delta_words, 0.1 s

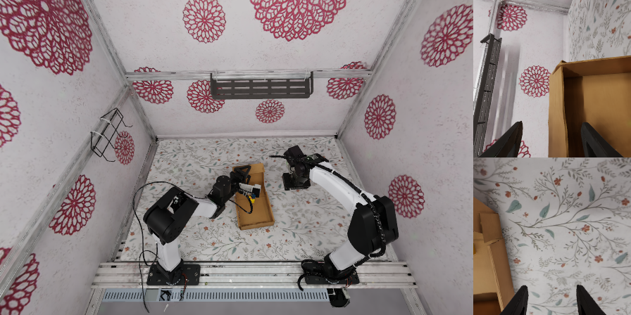R 226 759 449, -1 97 24, 100 -1 7, 49. L 37 743 515, 63 13 76, 1 99 -17, 61. Camera 891, -2 78 63, 100 2 0

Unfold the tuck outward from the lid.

R right 0 tipaway 0 open 1 L right 12 down 2 away 11 tipnear 1 open 1
